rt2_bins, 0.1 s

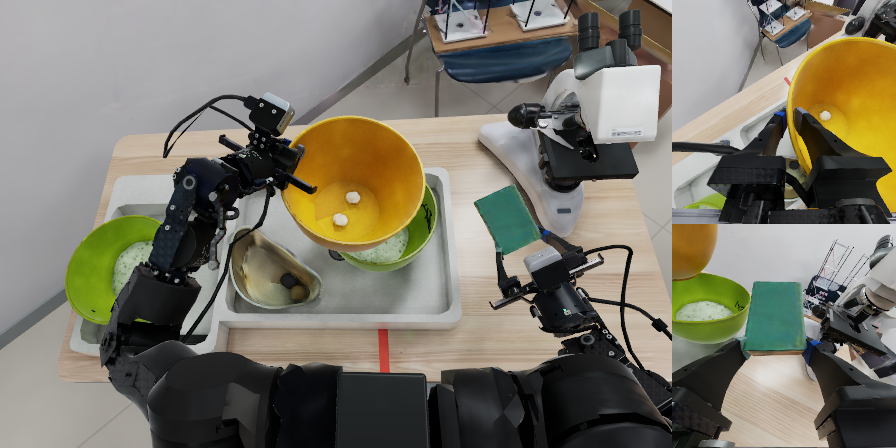R 279 -210 204, 94 28 -21, 34 -89 30, 55. L 392 132 305, 68 -41 -61, -55 -84 -4, 6. Camera -4 10 864, 43 9 -90, 2 -100 -9

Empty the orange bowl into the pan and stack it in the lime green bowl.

0 128 128 128 128 128 128 221 125 135 131 134 126 124 255
